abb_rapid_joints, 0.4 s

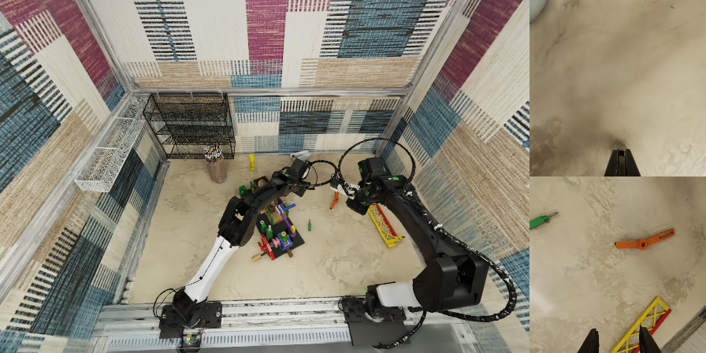R joints 6 80 72 -58 0 -50, 321 -272 185, 38 3 -92, 77 -57 30, 32. L joints -41 150 134 -36 -2 0, 494 -115 51, 47 -37 -80, -64 -77 -2, 5. Camera -111 61 889, 62 -2 -78, -3 -100 0
T_ROB_R: MoveAbsJ [6.3,79.8,71.8,-58.4,0.1,-49.9], vmax, fine, tool0;
T_ROB_R: g_MoveTo 31.8;
T_ROB_L: MoveAbsJ [-41.3,149.9,134.0,-36.5,-1.9,-0.2], vmax, fine, tool0;
T_ROB_L: g_MoveTo 5.0;

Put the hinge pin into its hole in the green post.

T_ROB_R: g_MoveTo 32.1;
T_ROB_L: MoveAbsJ [-41.6,143.9,129.4,-37.9,-1.9,-0.4], vmax, fine, tool0;
T_ROB_L: g_MoveTo 0.0;
